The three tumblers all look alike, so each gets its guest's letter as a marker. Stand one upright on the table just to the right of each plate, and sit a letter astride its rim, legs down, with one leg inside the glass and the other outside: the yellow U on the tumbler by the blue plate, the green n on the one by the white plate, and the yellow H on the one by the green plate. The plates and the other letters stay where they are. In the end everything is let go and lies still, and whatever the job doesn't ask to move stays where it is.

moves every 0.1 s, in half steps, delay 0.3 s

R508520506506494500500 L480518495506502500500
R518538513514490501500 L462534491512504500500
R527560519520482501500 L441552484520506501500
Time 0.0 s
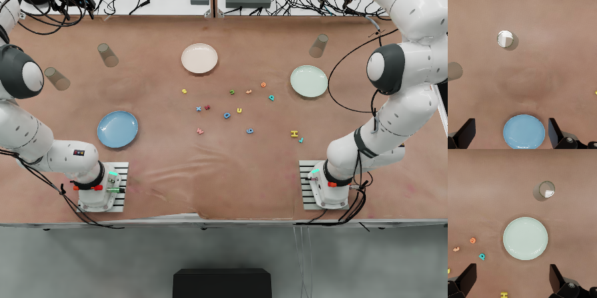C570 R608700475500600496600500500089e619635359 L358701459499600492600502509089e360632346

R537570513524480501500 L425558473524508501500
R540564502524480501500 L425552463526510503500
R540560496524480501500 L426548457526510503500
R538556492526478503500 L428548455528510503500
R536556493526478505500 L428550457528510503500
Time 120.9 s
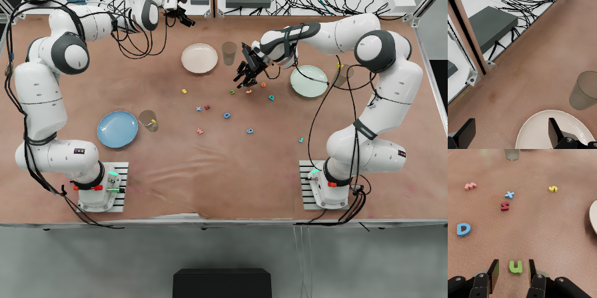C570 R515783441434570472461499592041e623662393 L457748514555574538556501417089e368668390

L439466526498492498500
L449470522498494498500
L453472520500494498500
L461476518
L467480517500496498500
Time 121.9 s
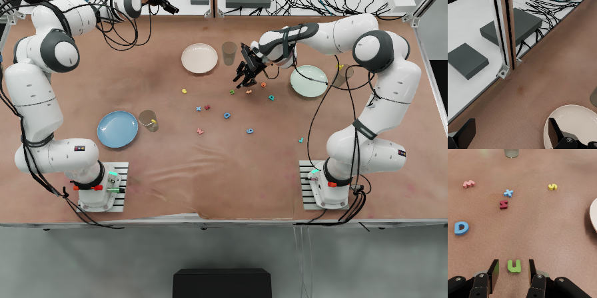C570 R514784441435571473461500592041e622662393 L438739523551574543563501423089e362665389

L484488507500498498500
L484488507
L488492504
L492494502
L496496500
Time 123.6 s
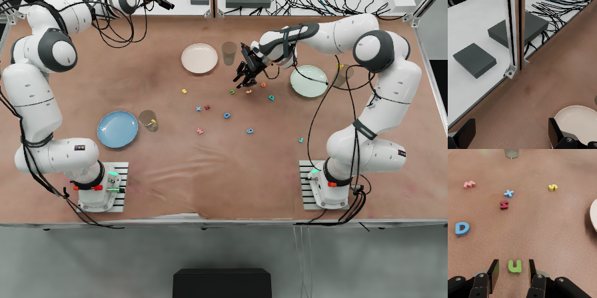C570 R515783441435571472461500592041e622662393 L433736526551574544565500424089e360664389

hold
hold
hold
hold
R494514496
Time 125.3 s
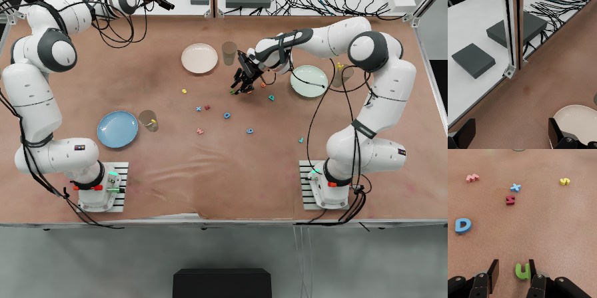C570 R512791437437571470458501591041e620667396 L433737525551574544565500424089e360664389

R479542515
R481536515
R483532517
R483528517
R485528517
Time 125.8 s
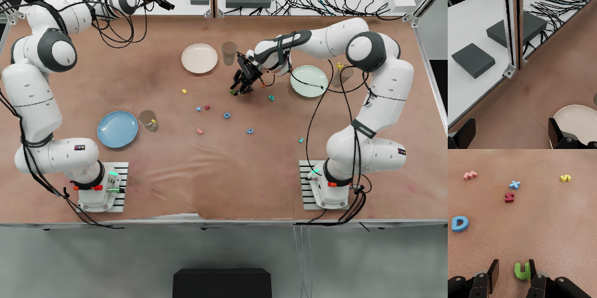C570 R511794436437571470459502591041e620668397 L433737525551574543565500424089e360664389

R485528517
R485528515
R485524513
R488518510
R492510506
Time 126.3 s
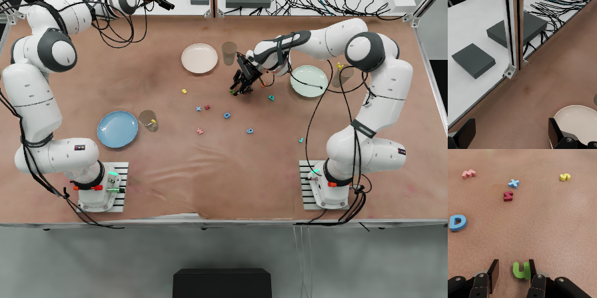C570 R511795437436571470458501591041e619670398 L433737525551574544565500424089e360664389

R498500504
R500500500
R500500500
hold
hold
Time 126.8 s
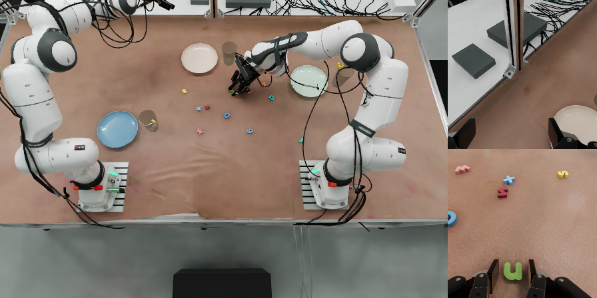C570 R509797439436571471458500591041e618673399 L433737526551574544565500424089e360664389

R504500496
R504500496
R504500496
R504500496500500500467
R504500496500500500467
R504500496500500500467
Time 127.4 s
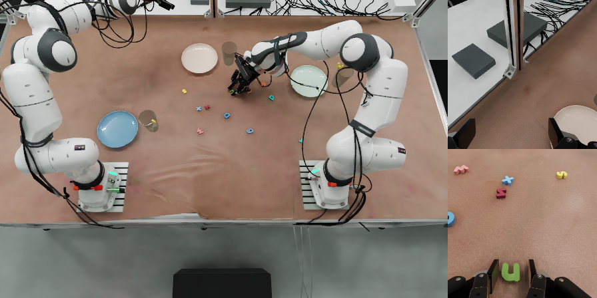C570 R508797439436571471458499591041e617673399 L433737526551574544565500424089e360664389

R506502498500500498483
R506502498500500498486
R506502498500500498486
R506502498500500498486
R506502498
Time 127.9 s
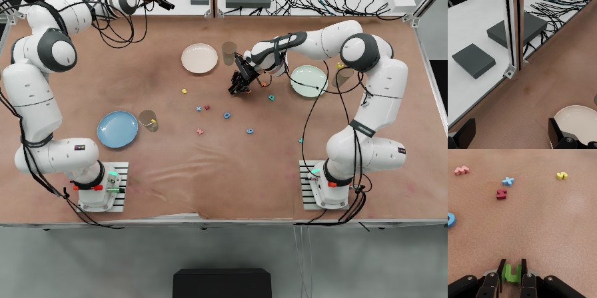C570 R508797439436571471458500591022e617672399 L433737526551574544565500424089e360664389

R506502498
R506502498
R506502498
R506474500500498498490
R504448502502496496490
R502406512507490486490
R497366518509482480490
R493336528513476470490
R489362524511482476490
R483364527513480472490
R483388527515476471490
R483400535517470469490
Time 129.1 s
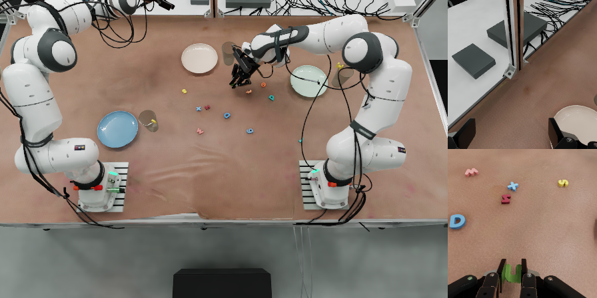C570 R510785442444577469450498587022e615665394 L433737526551574544565500424089e360664389

R476412543521470469490
R474424545521468471490
R472438545523468471490
R474446543525468473490
R472458545525470475490
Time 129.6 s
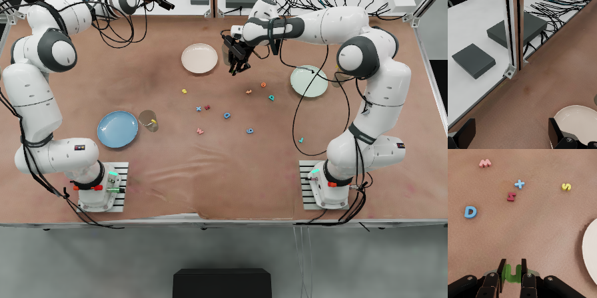C570 R509768448466590473435498576022e606656386 L433737526551574544565500424089e360664389

R470466545527470475490
R468476547527470477490
R466482547527470479490
R466486547529468481490
R468490547529466481490
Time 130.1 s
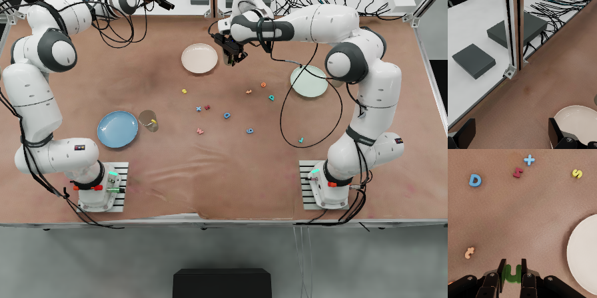C570 R508761457489599487419499559022e597657384 L433737526551574544565500424089e360664389

R468492547531466483490
R468492547533464485490
R466492549535464487490
R468492547534464489490
R470494543534464489490
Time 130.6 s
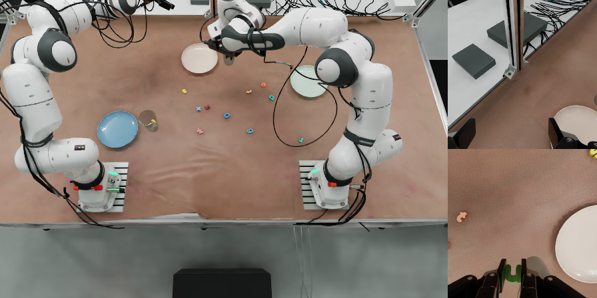C570 R506760465504600508409500541022e590659383 L433737526551574544565500424089e360664389

R474496539534464491490
R477498537536464493490
R479496537536464493490
R483494535538466495490
R483490533538468497490
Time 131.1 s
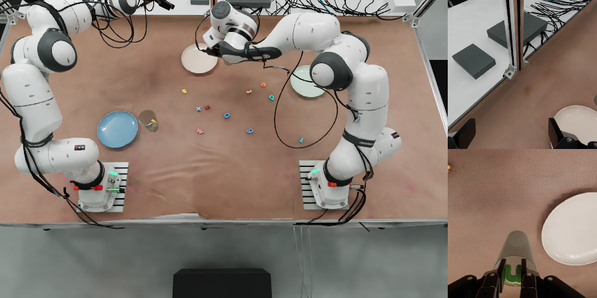C570 R502760475507594533402500520022e586660381 L433737526551574544565500424089e360664389

R485492531538470499490
R485492529538472501490
R487496524534476503490
R487498518528480505490
R488498512520488505490
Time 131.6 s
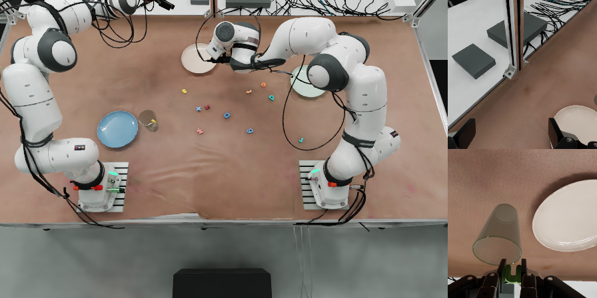C570 R499763485498582557400501495022e585661381 L433737526551574544565500424089e360665389

R488498508514494505490
R484500505508498504490
R482504503506500506490
R482508505506502506490
R482510505506502506490
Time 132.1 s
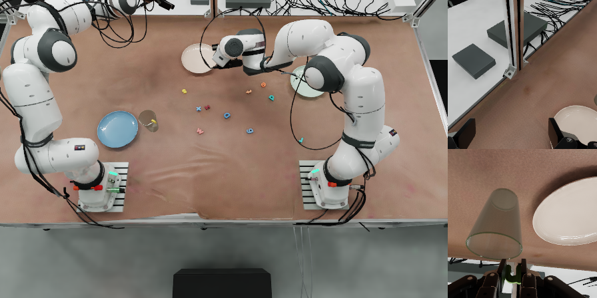C570 R499765488489573567402502482022e584661380 L433737526551574544565500424089e360665389

R482508507504502504490
R480500507504502504490
R480492507504502506490
R478488509504504506490
R480486509504504506490
